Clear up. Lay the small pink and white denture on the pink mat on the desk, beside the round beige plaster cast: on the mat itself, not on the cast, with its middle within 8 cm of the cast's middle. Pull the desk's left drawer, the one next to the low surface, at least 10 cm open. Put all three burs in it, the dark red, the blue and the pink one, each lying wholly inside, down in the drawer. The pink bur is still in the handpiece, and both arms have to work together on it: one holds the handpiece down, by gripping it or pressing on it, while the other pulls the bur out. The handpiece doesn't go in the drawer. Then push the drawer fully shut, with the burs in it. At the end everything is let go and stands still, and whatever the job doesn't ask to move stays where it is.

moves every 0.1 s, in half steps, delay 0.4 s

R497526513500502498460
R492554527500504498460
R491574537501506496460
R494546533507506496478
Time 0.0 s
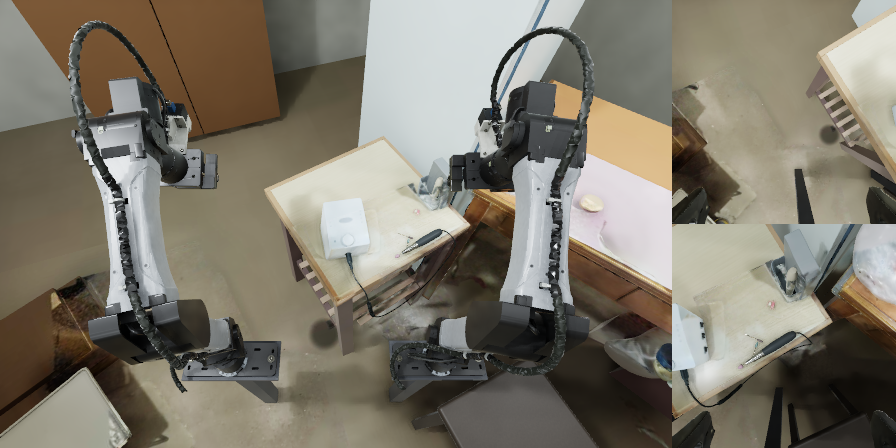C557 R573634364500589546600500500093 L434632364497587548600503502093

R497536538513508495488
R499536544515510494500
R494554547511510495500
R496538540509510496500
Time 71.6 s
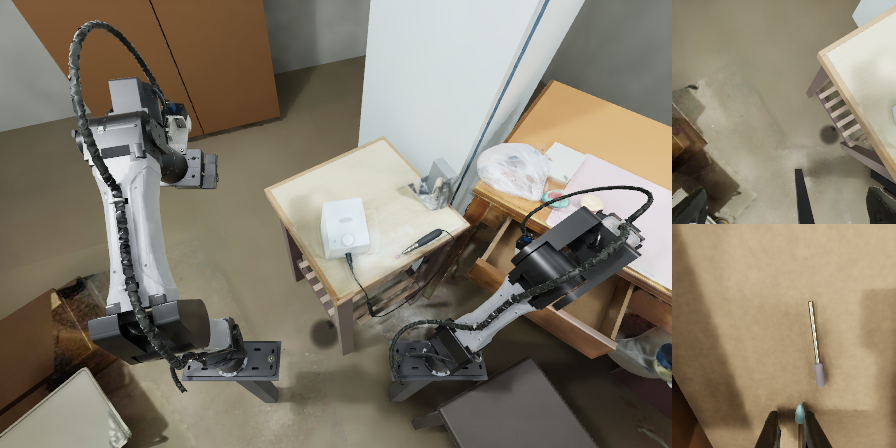C557 R631700336496600503576501565016 L434632364497587548600503502084

R472424513500534502500 L561514497507506502491
R466416519500536502500 L578520497505510503500
R471428516502530501500 L557516498504506501500
R465432517500532502523 L553516499506502500500
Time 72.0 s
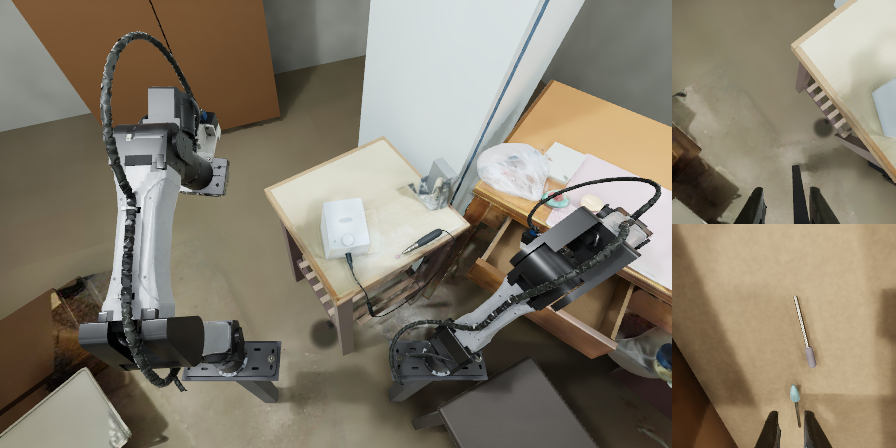C557 R631695336495600503582503557016 L446636362502588547600503491023

R459434517501536504523 L558518500509504502500
R453428525500538502513 L576522497509508502500
R462436520502532501500 L556514500506504500500
R460438521502534501500 L554514502508502500500
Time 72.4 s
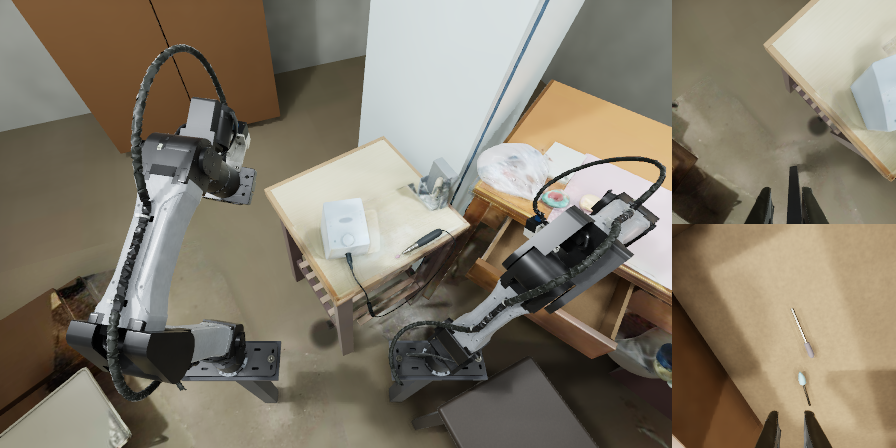C557 R628687338494600504589504545021 L458639361505588547598504483019

R456440522500536502500 L559520503508504500500
R447438528500538502500 L576530499507510502500
R457442524502532501500 L558522501506506500500
R456444520502534501500 L557522506507504502500
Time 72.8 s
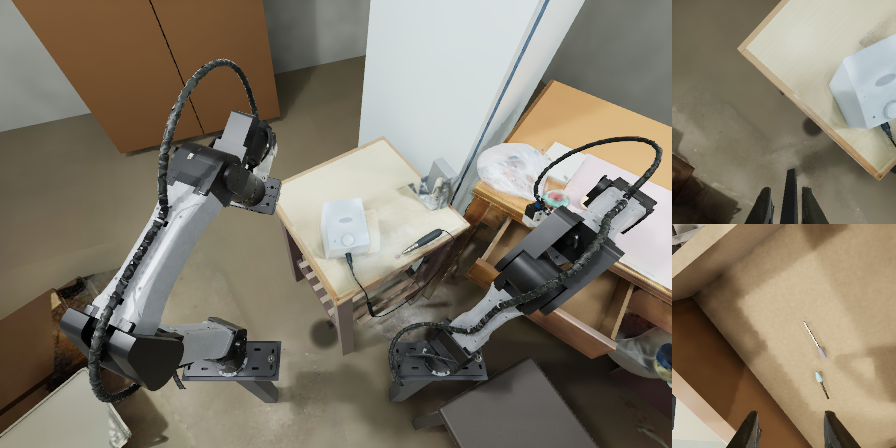C557 R622680341492600504595506532039 L469643360507587548597505475019

R452446521500538502500 L562528507507504502500
R445446527500540502500 L577536503507508502500
R455450524502534501500 L559530505505506503500
R454454522502536501500 L558528508507506502500
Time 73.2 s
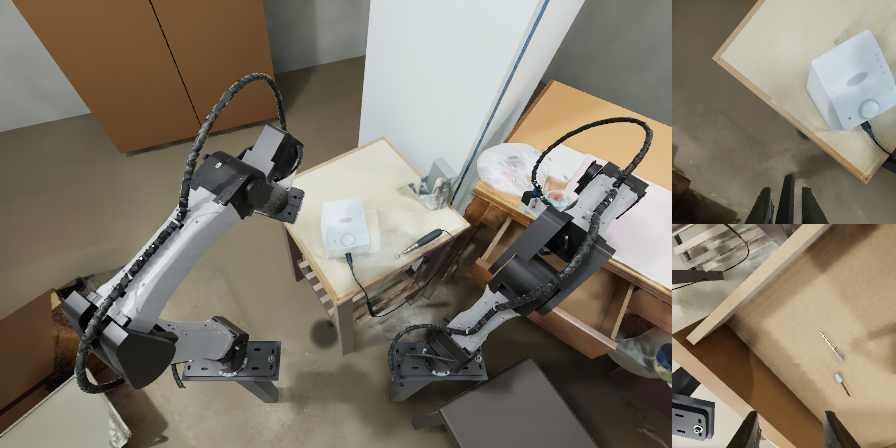C557 R616675345491599504598508519039 L480646358511586549594507468019

R450456523502538501500 L564528506509506502500
R440456530502538501500 L577536503507510502500
R451458525504532499500 L561532503507506502500
R453462525504536499500 L561532505506506500500
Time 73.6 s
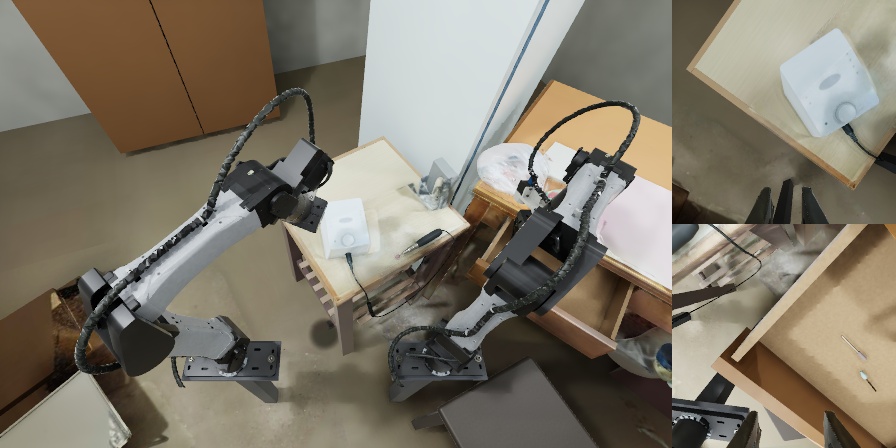C557 R609671349489599503599511504039 L491651357513586550592508461019

R451468525502538501500 L565532504508508500500
R440470532502540501500 L579538500509512502500
R453472525504534501500 L563534502507508502500
R453478525504536501500 L561534503509508502500
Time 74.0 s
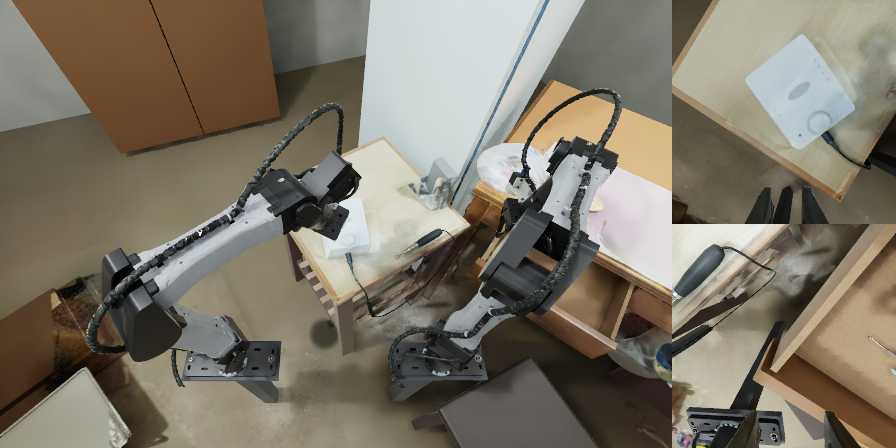C557 R600668353487599503599513490039 L502656357516585550589510455019

R451484525504540501500 L565536502509508502500
R443492529502542501500 L576542499509512502500
R453496525502534501500 L562538500507508502500
R459502525502536501500 L556542502509508502500
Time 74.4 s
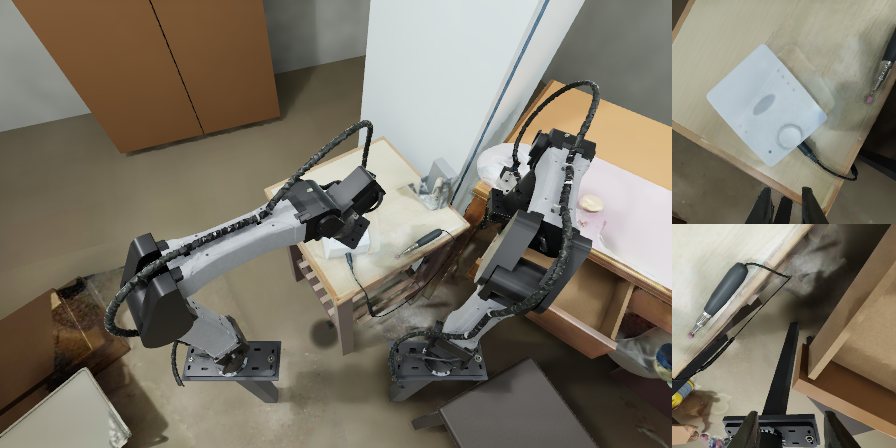C557 R592667357485599503596515477039 L513661356519584550585512449019

R460510529504538501500 L559544503511510501500
R451518533502540501500 L566556501511514501500
R460510531504532499500 L554550501509512504500
R467514533506534499500 L548556500509512504500
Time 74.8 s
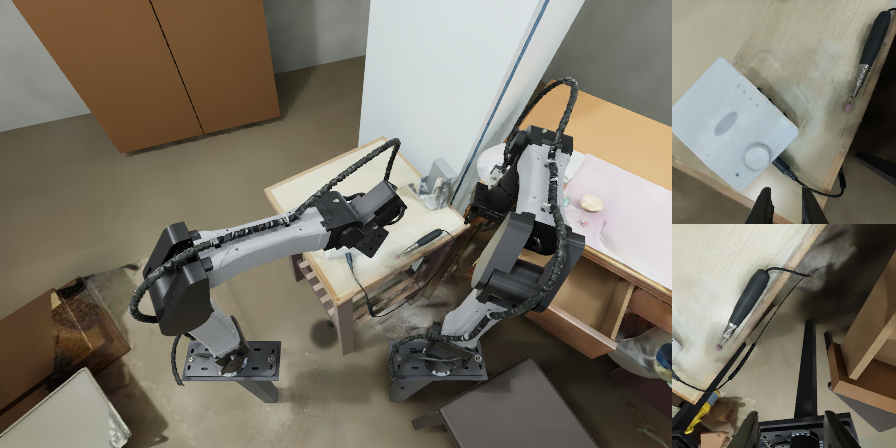C557 R583668360484599503590516460039 L524668355521583551581514443019

R472524534504538499500 L546560501511514503500
R464536536502540501500 L549576500513516503500
R472526534504534501500 L539566500511514503500
R480534536502534501500 L533566502511514501500
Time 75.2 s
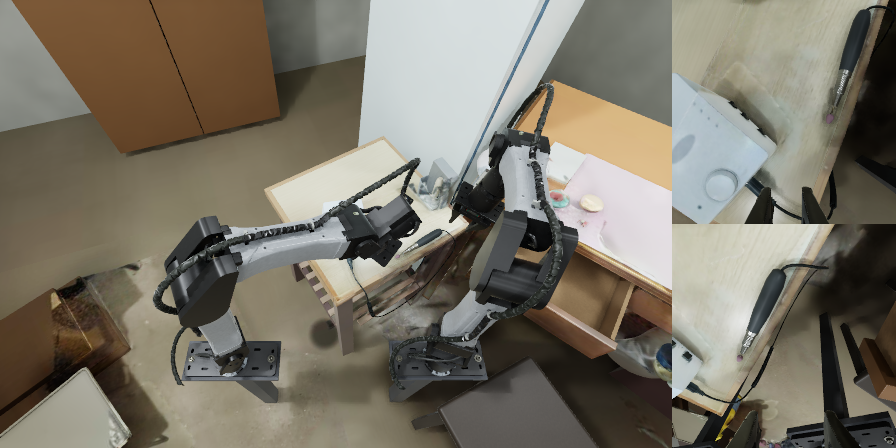C557 R577672362482598502585516449039 L532675354524582551578516439019

R485542537502534501500 L530562505513514501500
R484548535500534502500 L528570503513514501500
R486544535500530500500 L523570502511514503500
R491536535502528500500 L517544502511510501500
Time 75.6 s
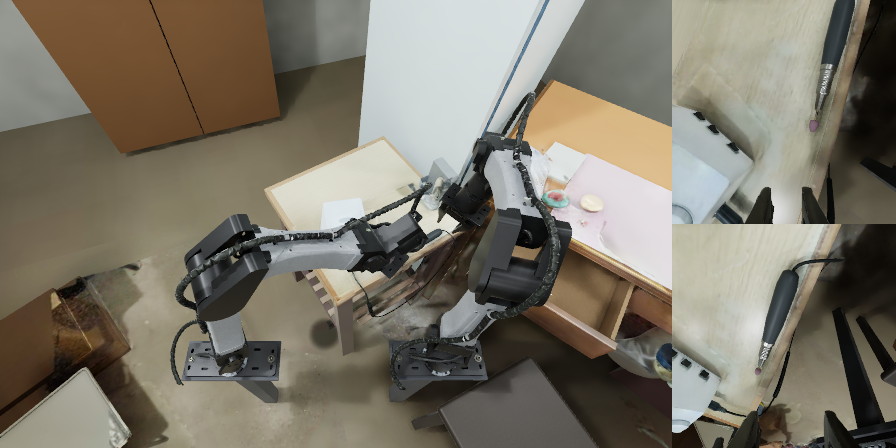C557 R571677365481598503576516437039 L537686353526582552573519434019

R496532532504526499500 L516516504508508498500
R499530527504524499500 L512502505508504498500
R498526525502520500500 L507502502506502499500
R500520523504516499500 L502506500
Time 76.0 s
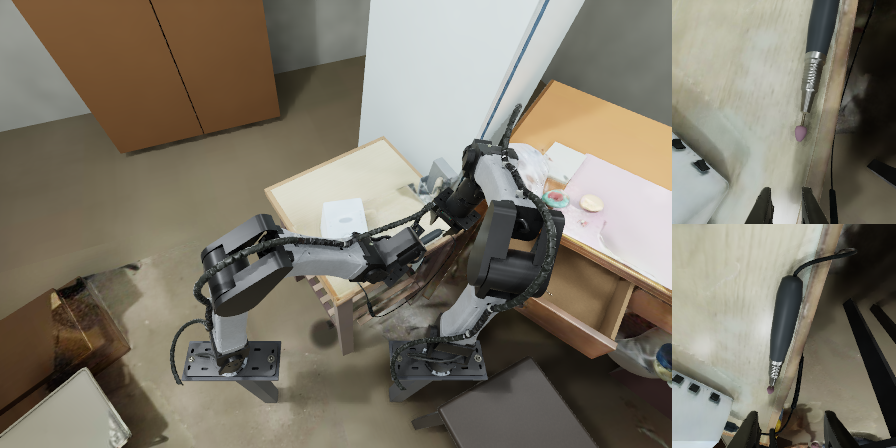C557 R569685367480598502566515426039 L540696353528581552568522430019

R499518521504514499500 L500508498
R499516519503514497500 L498508499
R499516519501512498500 L498508499
R499518519501512498500 L498506500
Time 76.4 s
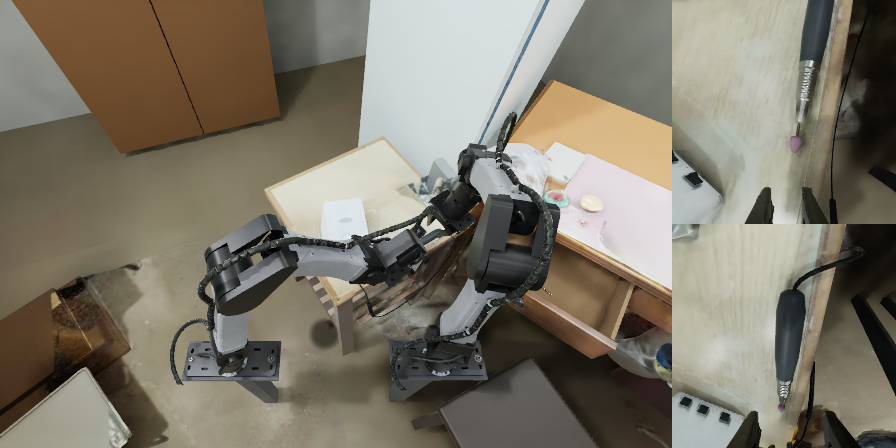C557 R568690370479598503557515419039 L541697354531578554568521430019

R500512515501508498500 L498506499
R499506513503506497500
R499500511503504497500
R499500511
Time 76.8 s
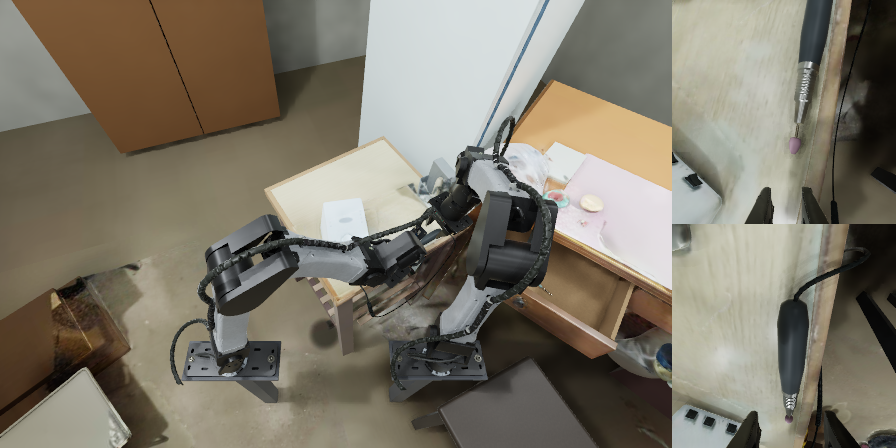C557 R568693371479598504553515417039 L541697354531578555567523430019

R498500509
R500500508
R500500508
R501500506
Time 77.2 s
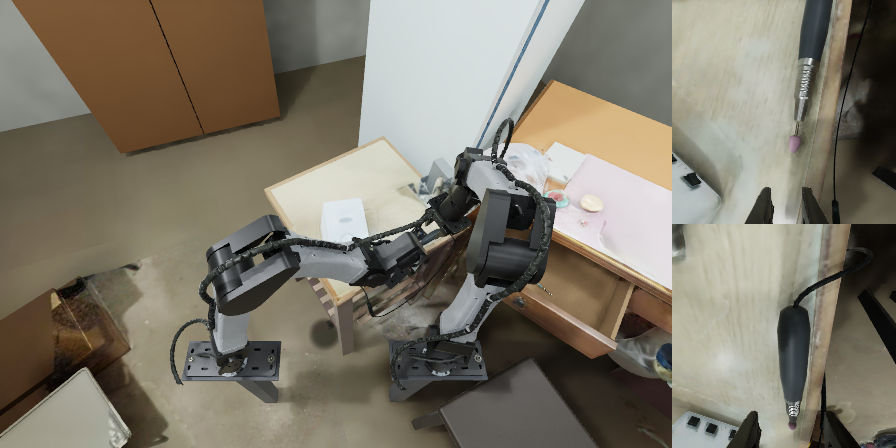C557 R568694371478598504552515416039 L541697353530578555567523430019

hold
hold
hold
hold
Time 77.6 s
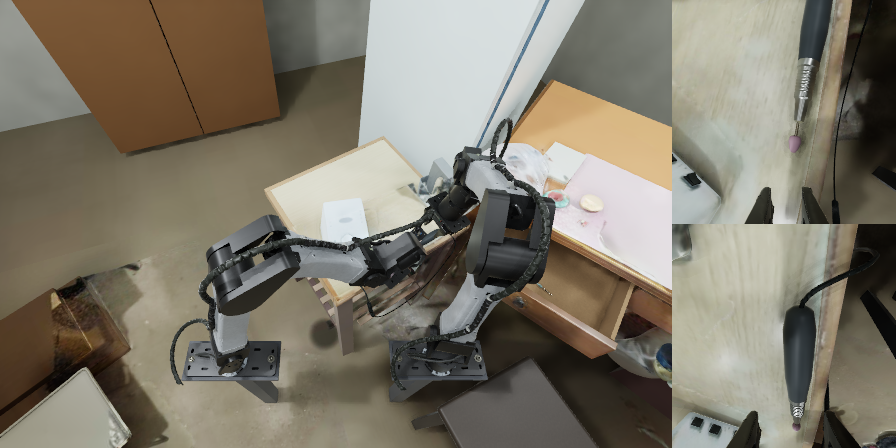C557 R568694372479598505551515415039 L541697353530578555567523430019

R502518500 L512510507
R502532500 L520518513
R501542498 L527522518
R502534500 L530506519
R503526503 L533492523502500493500
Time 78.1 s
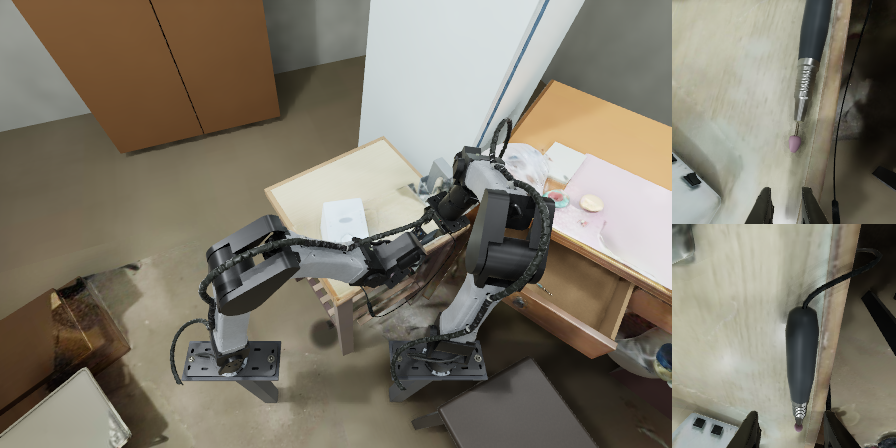C557 R568694372479598505551516415039 L541698353530578555567523430019

R503522505 L529488525504500491500
R502522501 L527492524502500493500
R502522500 L522496521502502493500
R502520500 L522496521502502493500
